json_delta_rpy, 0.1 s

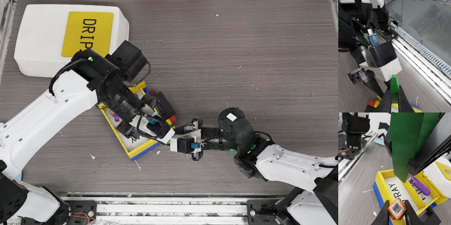R 179 10 126, 10 96 -25, 92 1 38, 22. L 157 20 208, -45 -63 -64, -77 63 -7, 11. Camera -8 -7 851, 33 1 -94, 0 -100 -2

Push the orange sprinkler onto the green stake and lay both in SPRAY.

{"right": {"position": {"x": -0.5, "y": -0.2, "z": -0.5}, "rotation": {"roll": -0.2, "pitch": 0.2, "yaw": 0.1}, "grip": 0.00}, "left": {"position": {"x": 0.8, "y": -1.9, "z": -2.6}, "rotation": {"roll": -1.5, "pitch": -0.7, "yaw": -1.6}, "grip": 0.00}}
